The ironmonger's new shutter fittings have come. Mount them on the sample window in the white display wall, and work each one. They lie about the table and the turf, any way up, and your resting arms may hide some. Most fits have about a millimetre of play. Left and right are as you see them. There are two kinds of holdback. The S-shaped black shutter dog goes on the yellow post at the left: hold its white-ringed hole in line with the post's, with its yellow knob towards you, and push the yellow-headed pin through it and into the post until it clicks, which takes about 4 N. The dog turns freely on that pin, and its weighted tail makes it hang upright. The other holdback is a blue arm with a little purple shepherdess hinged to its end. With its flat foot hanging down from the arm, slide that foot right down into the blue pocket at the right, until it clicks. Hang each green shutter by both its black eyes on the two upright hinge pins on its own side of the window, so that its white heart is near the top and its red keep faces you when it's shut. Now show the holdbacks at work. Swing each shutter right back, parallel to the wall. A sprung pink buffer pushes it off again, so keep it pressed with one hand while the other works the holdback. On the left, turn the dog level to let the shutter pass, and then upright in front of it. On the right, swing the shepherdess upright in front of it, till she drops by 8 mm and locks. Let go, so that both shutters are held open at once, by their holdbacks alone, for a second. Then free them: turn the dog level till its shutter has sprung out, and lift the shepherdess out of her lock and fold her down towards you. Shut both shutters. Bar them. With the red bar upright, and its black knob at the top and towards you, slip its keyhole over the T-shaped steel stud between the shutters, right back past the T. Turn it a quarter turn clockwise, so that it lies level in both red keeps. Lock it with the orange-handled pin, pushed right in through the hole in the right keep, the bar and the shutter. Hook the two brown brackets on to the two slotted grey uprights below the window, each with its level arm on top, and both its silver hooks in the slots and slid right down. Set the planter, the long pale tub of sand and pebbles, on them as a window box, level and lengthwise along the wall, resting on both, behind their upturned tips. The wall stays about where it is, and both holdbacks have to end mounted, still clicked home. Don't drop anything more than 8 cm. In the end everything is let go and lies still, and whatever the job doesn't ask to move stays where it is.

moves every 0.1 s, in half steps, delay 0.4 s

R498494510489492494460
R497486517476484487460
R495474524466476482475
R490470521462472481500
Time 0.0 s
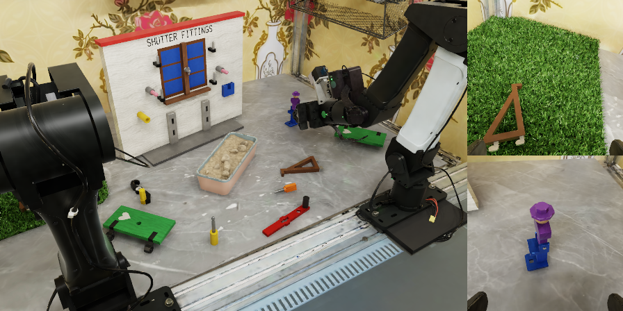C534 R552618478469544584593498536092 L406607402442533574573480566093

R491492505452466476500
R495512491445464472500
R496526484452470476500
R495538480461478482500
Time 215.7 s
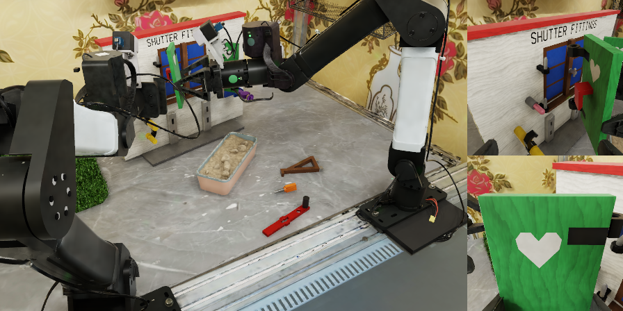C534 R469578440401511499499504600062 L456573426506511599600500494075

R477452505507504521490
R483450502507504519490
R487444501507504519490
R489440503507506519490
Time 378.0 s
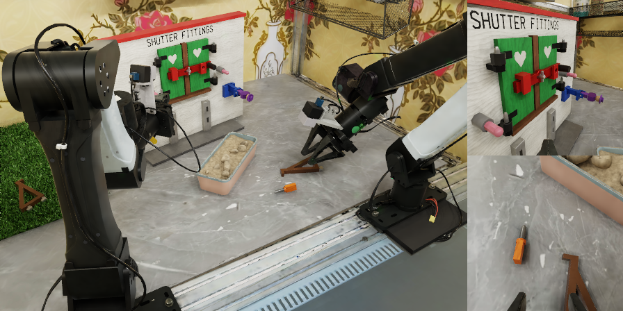C534 R542620425429568484473494596033 L465586437530490595595501470000

R505516462487494501500
R508512465487496501500
R508510465486496500500
R508508465486496500500
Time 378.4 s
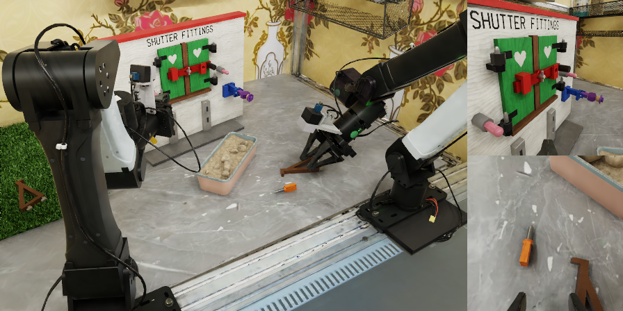C534 R541622423429568481469494595033 L465586437530490595595501470000

R509508463486496500500
R509508463486496500500
R509508463486496500500
R509508463486496500500
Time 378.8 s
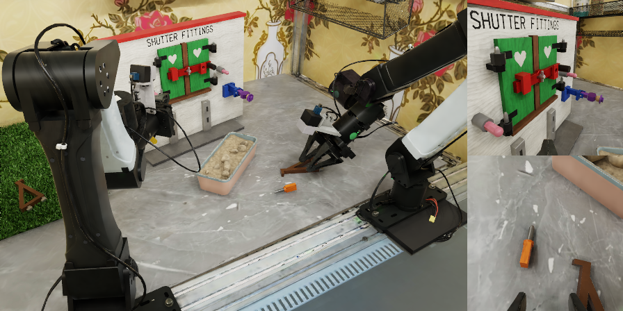C534 R541623423429568481469493595033 L465586437530490595595501470000

R509508463486496500500
R509506469486496500500
R506502478490498501500
R502500487
R503500492
R503500494
R502498496
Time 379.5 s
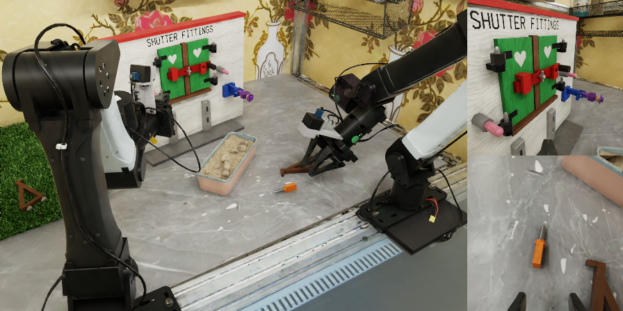C534 R541624419430567477468498595033 L465586437530490595595501470000

R502500496
R502500496
R502500496
R502500496
R502500496
R502500496
R502500496
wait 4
R487514493499498499500
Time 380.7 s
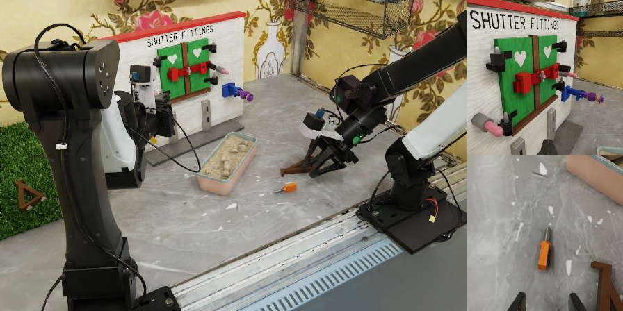C534 R542624418429567476467499594033 L465586437530490595595501470000

R473524487499496499500
R473524489
R472524502503502500500
R470520512506504500500
R473520512507504499500
R476520515507506499500
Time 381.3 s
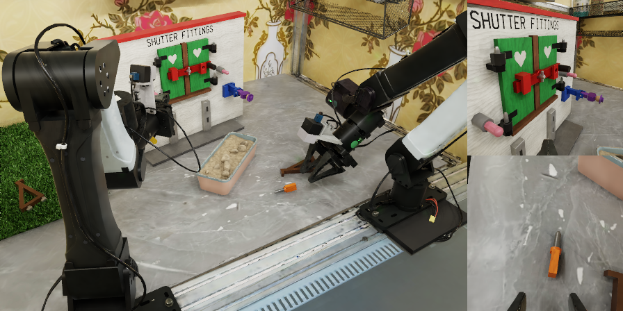C534 R540626414431566471462502593033 L465586437530490595595501470000

R478518518507508499500
R480518516507506499500
R480516516509506497500
R481516515509506497500
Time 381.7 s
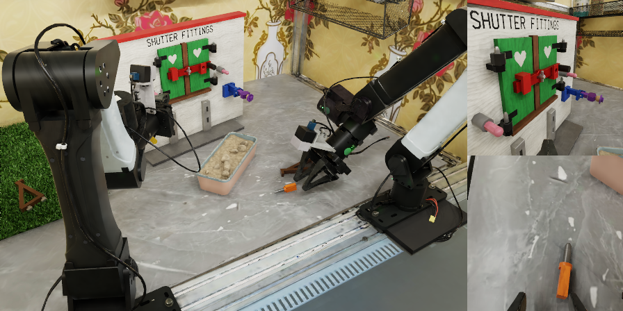C534 R537629412431565469461503592033 L465586437530490595595501470000

R481518515509506497500
R484516515507508499500
R488512517507508499500
R491506520507506499500
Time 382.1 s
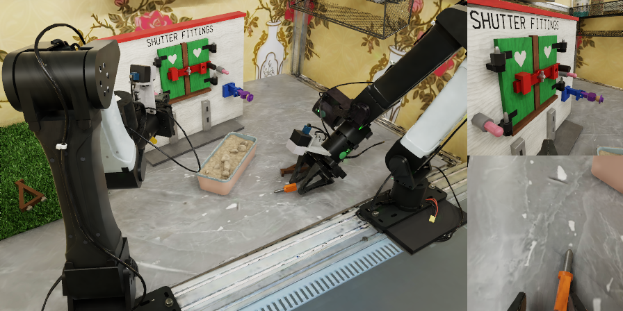C534 R534631412431565469461503592033 L465586437530490595595501470000

R491504520507506499500
R494506517509506497500
R492504518509506497500
R494504517509504497500
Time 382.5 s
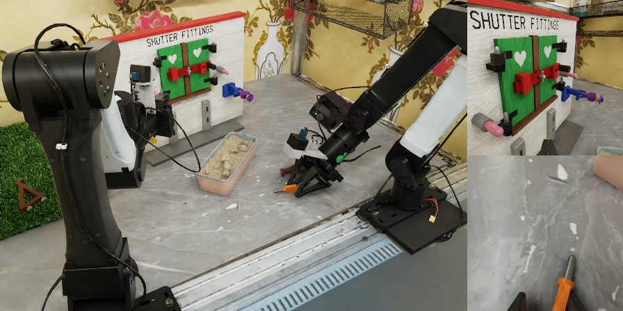C534 R533632411431565469462503592033 L465586437530490595595501470000

R495504518507504499500
R495504518507504499500
R495504518507504499500
R495504515507504499500
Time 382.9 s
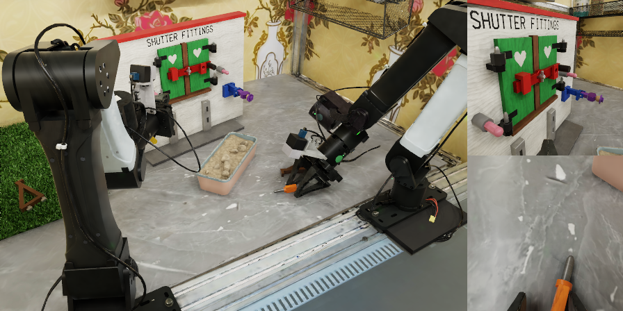C534 R533632411431566470463503593033 L465586437530490595595501470000

R495504515507504499500
R495504515507504499500
R494504517507504499500
R494504517507504499500
R495502515507504499500
R497502514507504499500
R497502514506504497500
R497502514504504499500
R495502513506504500500
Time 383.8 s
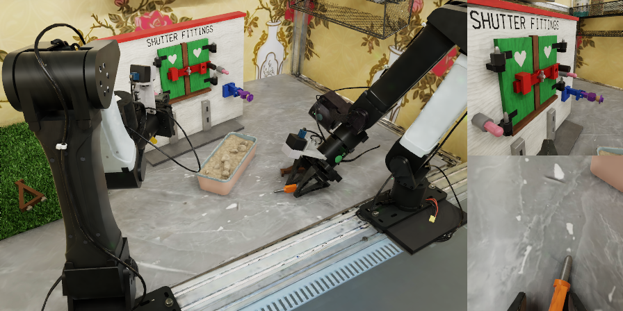C534 R533633412431566470463502593033 L465586437530490595595501470000

R497502511506502500500
R497502511
R497502511
R498502510
R498502510
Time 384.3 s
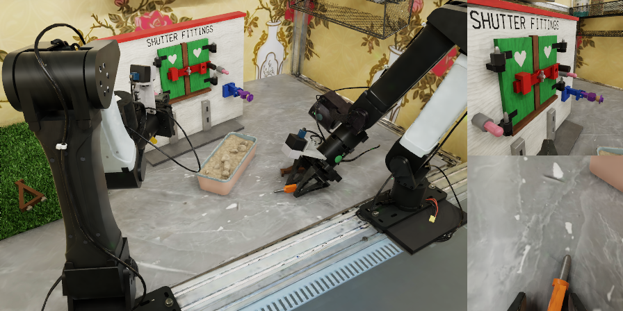C534 R533633412431566471463502593033 L465586437530490595595501470000

R498502510
R497502508
R497502508
R497502508
R498502510
R498502510
R498502510
R497502508
R497502508
R497502508
R497502508
R498500507
R498500507
R498500507
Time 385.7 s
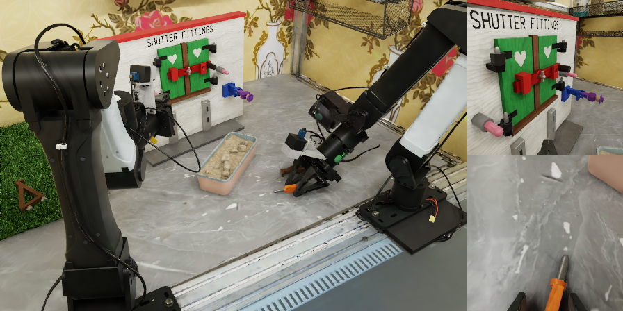C534 R532633413431566472463501593033 L465586437530490595595501470000

R497500506
R497500506
R497500506
R497500508
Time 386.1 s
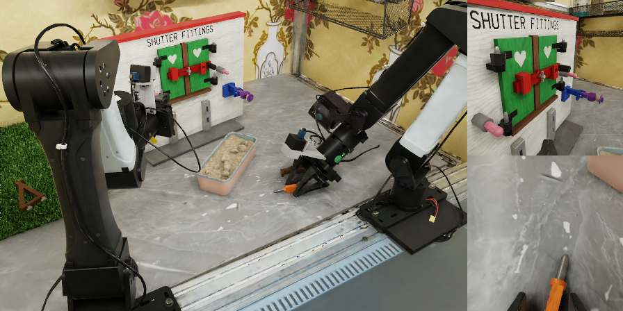C534 R532633413431566472463501593033 L465586437530490595595501470000

R497500508
R498500507
R497500506
R497500506
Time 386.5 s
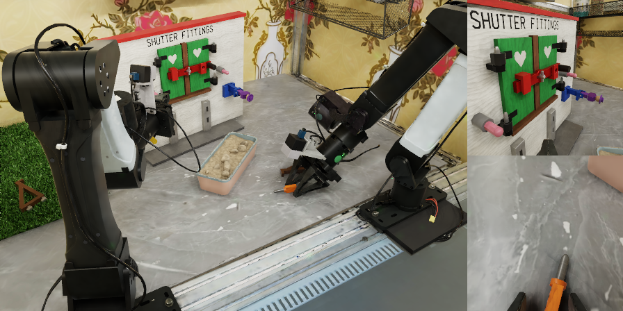C534 R532633413431566472463501593033 L465586437530490595595501470000

R498500507
R497500508
R498500507
R497500506
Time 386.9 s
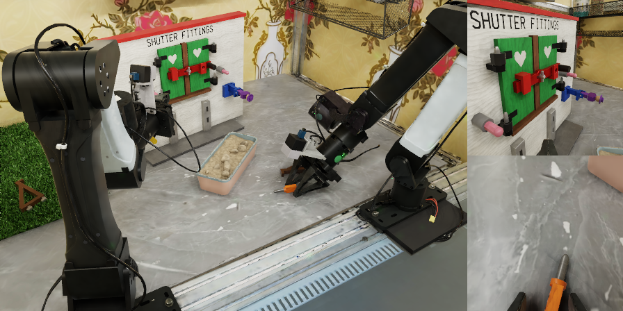C534 R532633413431566472463501593033 L465586437530490595595501470000

R497500506
R497500506503502500466
R498500507503502500466
R498500507503502500487
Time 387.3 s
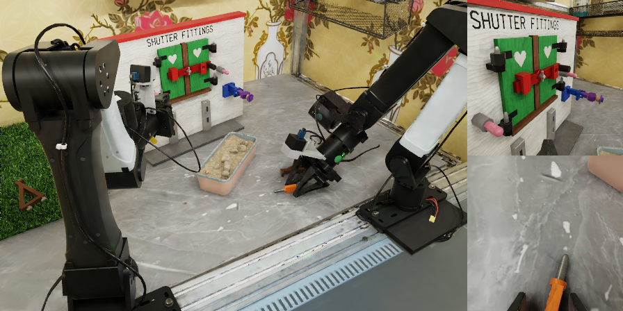C534 R532633413431566472463501593033 L465586437530490595595501470000

R498500507501502499494
R498500504501502499494
R498500504501502499494
R497472506
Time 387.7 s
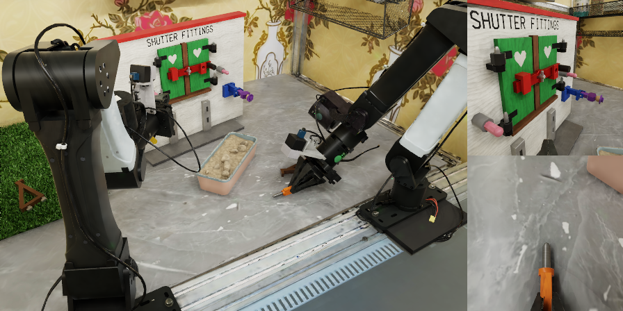C534 R532633413431566472463501593007 L465586437530490595595501470000

R497444508
R485420522504512502494
R475412532503522503494
R471430542497534500494
R463444549493544498494
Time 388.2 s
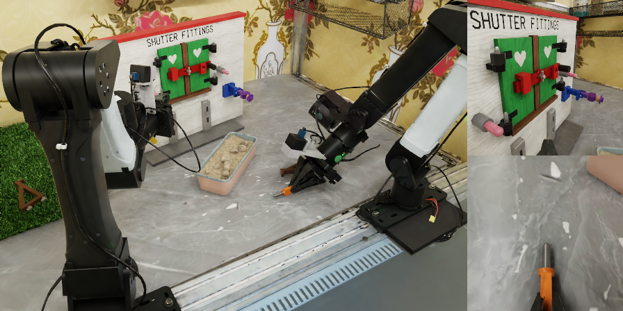C534 R533632413431567472463501593007 L465586437530490595595501470000

R456450561496552501494
R446444571500556506494
R439432581504558513494
R434422588507560516494
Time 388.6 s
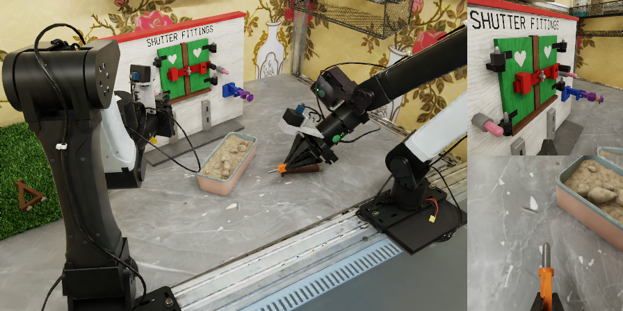C534 R528619418426565482474498597007 L465586437530490595595501470000

R433420592508562517494
R436422592507562516494
R436422592507562519494
R438420592508562520494
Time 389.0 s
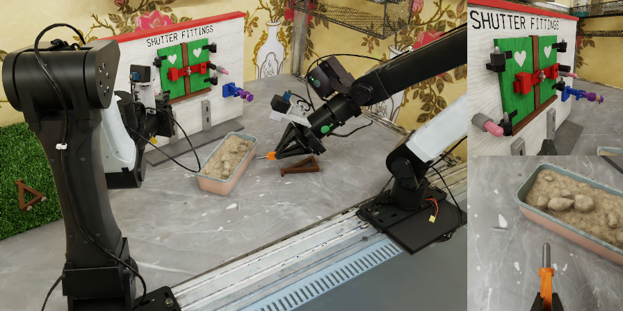C534 R523615423425566496494500600007 L465586437530490595595501470000

R438418592508562520494
R438416592509564521494
R440412591509564521494
R443414591509564521494
